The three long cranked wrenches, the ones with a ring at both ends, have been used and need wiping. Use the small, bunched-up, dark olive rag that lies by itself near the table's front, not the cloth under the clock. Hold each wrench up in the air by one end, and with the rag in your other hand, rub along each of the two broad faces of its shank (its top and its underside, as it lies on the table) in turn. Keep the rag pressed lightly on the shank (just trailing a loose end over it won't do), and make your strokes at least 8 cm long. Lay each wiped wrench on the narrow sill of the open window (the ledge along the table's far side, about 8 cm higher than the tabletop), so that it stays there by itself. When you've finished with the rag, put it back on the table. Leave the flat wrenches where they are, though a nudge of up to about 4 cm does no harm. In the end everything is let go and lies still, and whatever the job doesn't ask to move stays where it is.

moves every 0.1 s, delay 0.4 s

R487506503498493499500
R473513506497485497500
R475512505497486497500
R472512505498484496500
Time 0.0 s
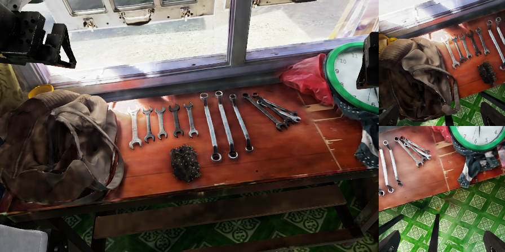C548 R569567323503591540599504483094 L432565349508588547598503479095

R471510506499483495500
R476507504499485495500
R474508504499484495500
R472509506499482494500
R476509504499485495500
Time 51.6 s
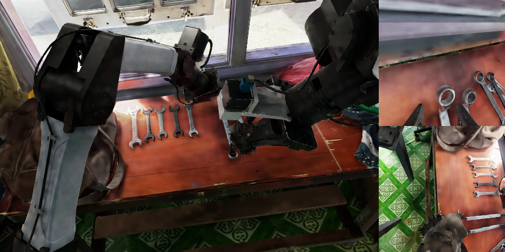C548 R519586318442581512493481598023 L510635398545581539589455489039

L508500506
L508499507
L506498506
L505496505
L504496504
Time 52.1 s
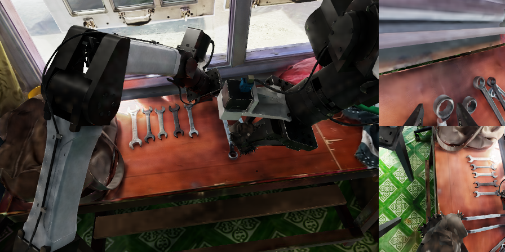C548 R519586318442581512493481598023 L512636400545580539589455489039

L503497504
L503497503
L501498502
L501498501
hold
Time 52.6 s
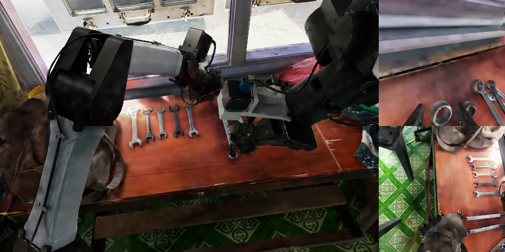C548 R519586318442581512493481598023 L513637401546579540588455489039

hold
L500499500500500500461
L500499500500500500461
L500499500500500500478
L500499500500500500478
L500499500500500500478
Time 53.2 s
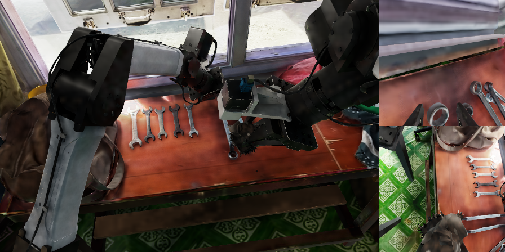C548 R519586318442581512493481598023 L514636402546579540588454489031

L498485499
L496470497500499499490
L495467496
L489458492503498494490
L484447489505496489490
L477444483507494482490
L474444485510492477490
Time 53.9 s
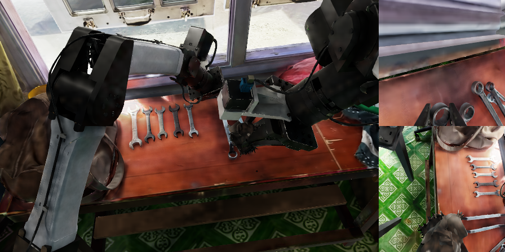C548 R519586318442581512493481598023 L513636401544580540589456490023

L471449487511490474490
L473452488512490472490
L477451488513491471490
L478448488514492471490
R488498509499498501490 L478445488515492471490
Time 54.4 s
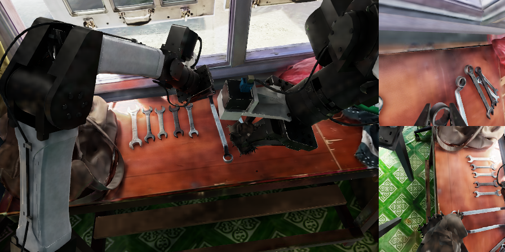C548 R519586318442581512493481598023 L504628393549575544585447495023

R476496517498495501490 L476444488515492471490
R465493524498493501490 L475444486515492471490
R461489527500494501490 L475445485515492471490
R463490523500496502490 L476448485515493472490
R468492519500497501490 L479450486515494475490
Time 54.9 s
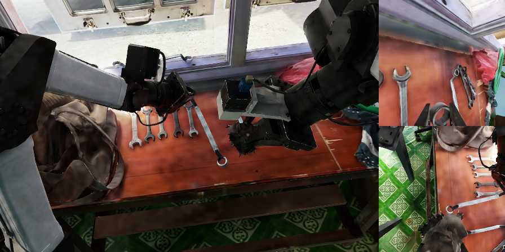C548 R517587318442581509492483598023 L492621385559557558569427502023

R473493515500498501490 L483453488514495478490
R482493511 L490458492512498484490
R485493509501500501490 L491462493511498486490
R486494508500500501490 L490466492510499488490
R485494508 L489471490509498489490
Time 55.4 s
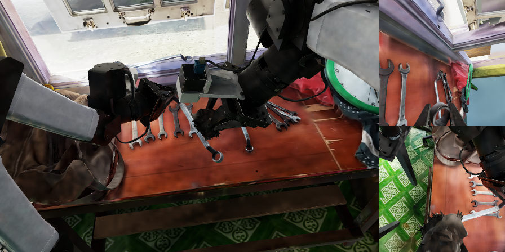C548 R503586327441581501481486597023 L482613378562535570546411503023

R486495507500499501490 L490473491508499490490
R487495506 L492473492509499490490
R488494506 L491474492508499491490
R488494506501499501490 L491474491508499492490
R488494506 L491475491508499492490
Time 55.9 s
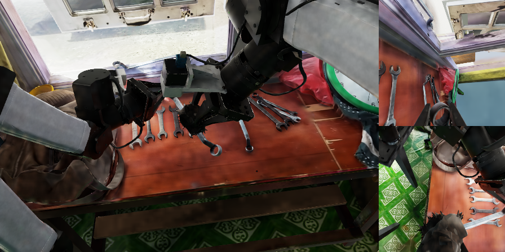C548 R498586329441580498479487597023 L478608376562524575535406501023

R491494506 L493476492508500493490
R493495504 L495478494507500495490
R495494503 L497480495507501496490
R496494503 L497481495506501497490
R496494503 L497483495506501497490
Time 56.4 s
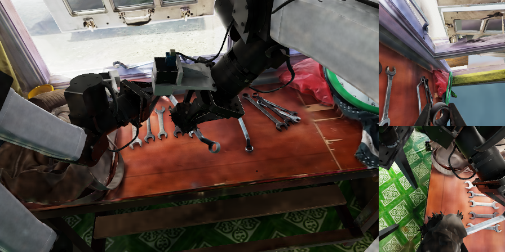C548 R494586330440580496477487597023 L476606375561518577529404499023

R496494503 L497483495506501497490
R497495503 L498486495505501497490
R498498502 L500490497503501498490
L500496498
hold
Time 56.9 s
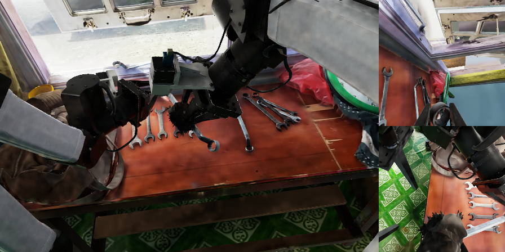C548 R494586331440580497477487597023 L475603375561515578527404497023

hold
L499502500
hold
hold
R496514496
